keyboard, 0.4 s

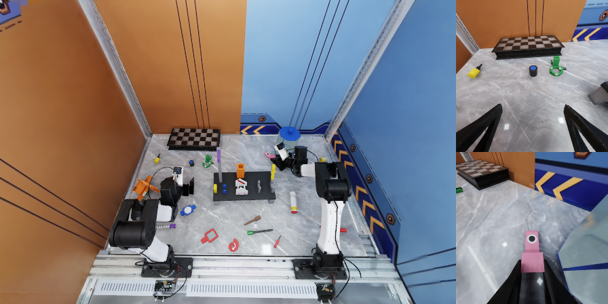R 265 878 681, -55 50 67, 77 0 63, 29. L -231 824 511, 12 39 91, 99 2 -13, 93. Camera 897, -1 77 64, 100 1 0

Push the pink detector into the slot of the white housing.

R> d1 r40 s11 k6 e3 j2 x29
